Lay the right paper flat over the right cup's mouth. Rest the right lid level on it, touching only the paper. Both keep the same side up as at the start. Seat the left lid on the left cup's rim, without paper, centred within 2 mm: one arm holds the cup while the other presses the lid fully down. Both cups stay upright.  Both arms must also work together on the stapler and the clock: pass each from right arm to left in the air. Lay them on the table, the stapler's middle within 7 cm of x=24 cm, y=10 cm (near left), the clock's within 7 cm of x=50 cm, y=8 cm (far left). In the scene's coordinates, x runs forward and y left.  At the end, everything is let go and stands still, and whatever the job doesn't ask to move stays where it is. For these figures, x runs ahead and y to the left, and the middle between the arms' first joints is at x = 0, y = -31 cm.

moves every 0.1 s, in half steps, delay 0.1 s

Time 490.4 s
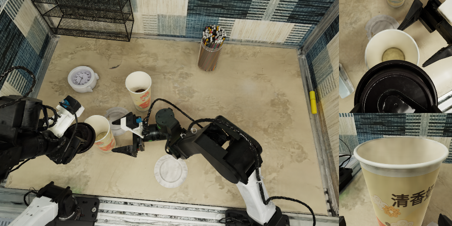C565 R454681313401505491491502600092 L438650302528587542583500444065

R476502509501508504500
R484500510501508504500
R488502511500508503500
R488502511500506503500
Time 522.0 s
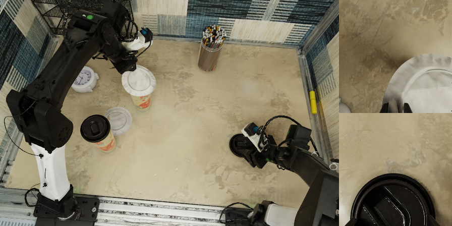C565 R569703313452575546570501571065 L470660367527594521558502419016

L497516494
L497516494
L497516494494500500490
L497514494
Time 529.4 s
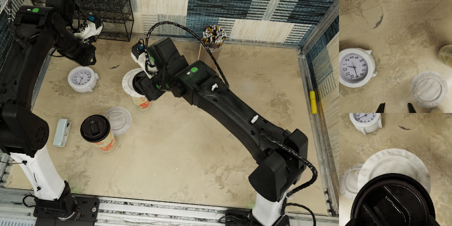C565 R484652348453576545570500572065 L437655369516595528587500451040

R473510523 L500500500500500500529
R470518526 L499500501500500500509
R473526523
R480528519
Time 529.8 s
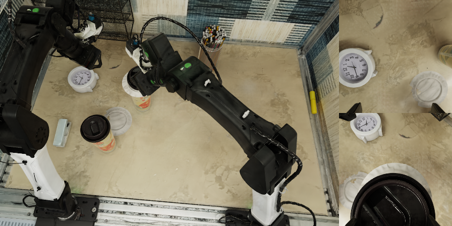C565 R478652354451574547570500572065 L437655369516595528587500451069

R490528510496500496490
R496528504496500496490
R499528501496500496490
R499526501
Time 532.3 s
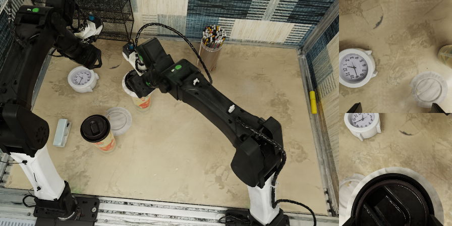C565 R476660355453576545570500572086 L437655369516595528587500451069

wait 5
R500488500
R500476500
R500462500
R499450501
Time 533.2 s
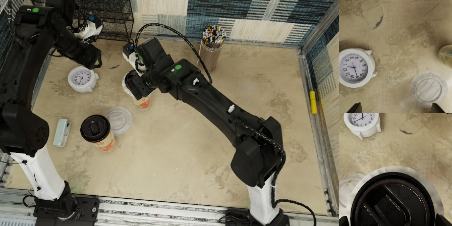C565 R476659355453576545570500572086 L437655369516595528587500451069

R500444500
R503448497
R504458493
R506464492
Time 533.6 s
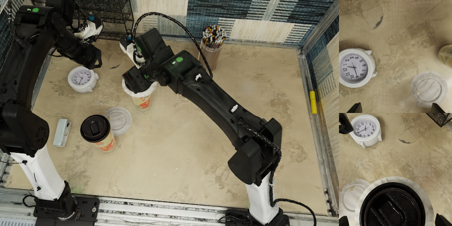C565 R475650357452574547570500572086 L437655369516595528587500451069

R507478490496500496500
R507488490
R506498492
R504498493
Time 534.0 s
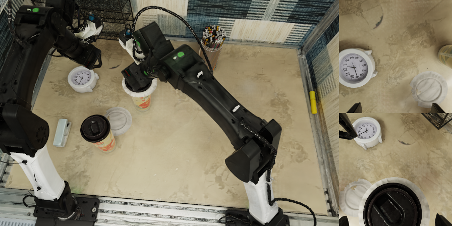C565 R476648356453575546570500572086 L437655369516595528587500451069

R502492496
R502488496
R500488497
R499494499
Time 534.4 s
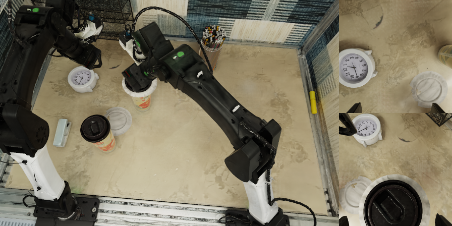C565 R476648356453576545570500572086 L437655369516595528587500451069

R500496500
hold
hold
hold
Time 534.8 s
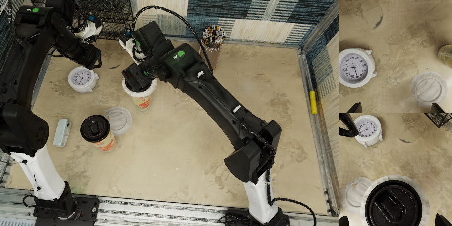C565 R476647355453576545570500572086 L437655369516595528587500451069

hold
hold
hold
hold
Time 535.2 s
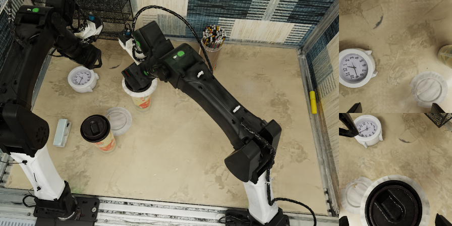C565 R476648355453576545570500572086 L437655369516595528587500451069

hold
hold
hold
hold
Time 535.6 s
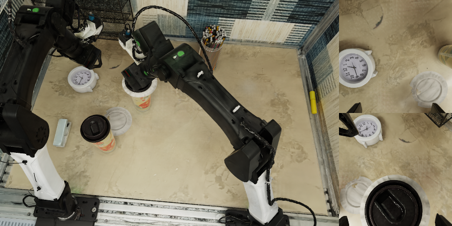C565 R476648355453576545570500572086 L437655369516595528587500451069

hold
hold
hold
hold
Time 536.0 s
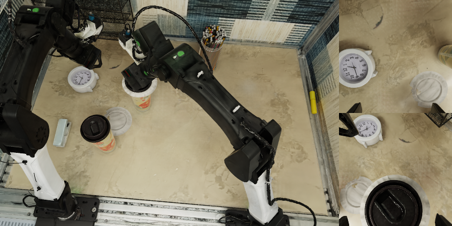C565 R476648355453576545570500572086 L437655369516595528587500451069

done
